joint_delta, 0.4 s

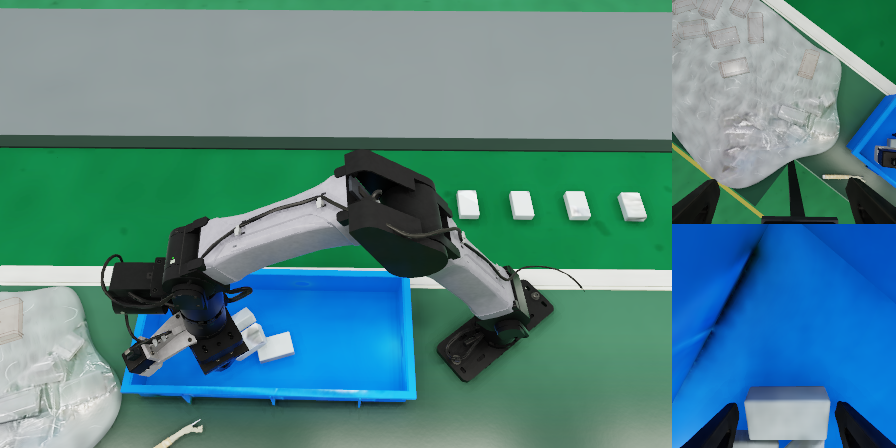R joints 56 125 98 -56 -3 -31, 237 64 24, 0 12 -99, 100 -6 -1, 71. L joints 12 77 98 -85 6 10, 275 354 295, 44 0 -90, 1 -100 0, 92. Camera -88 72 800, 42 -32 -85, -60 -80 0

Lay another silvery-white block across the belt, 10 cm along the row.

R502505505494502498473
